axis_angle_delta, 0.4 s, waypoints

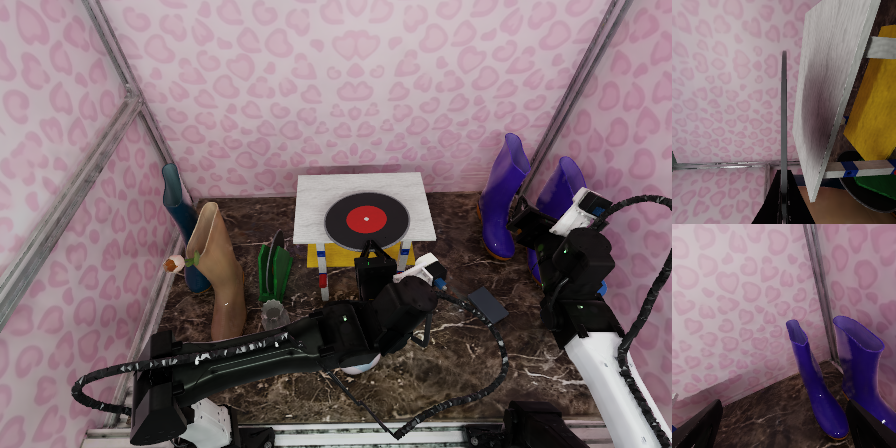R 346 -352 357, 97 -23 -7, -24 -91 -33, 93. L 264 -3 360, 99 4 -12, -12 -7 -99, 3. Camera -119 55 892, 64 1 -77, -1 -100 -2

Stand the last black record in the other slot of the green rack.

right position: 0.0 0.0 0.0
left position: -1.7 5.3 3.6; rotation: -0.83 0.33 0.44 11.4; gripper: 0.0
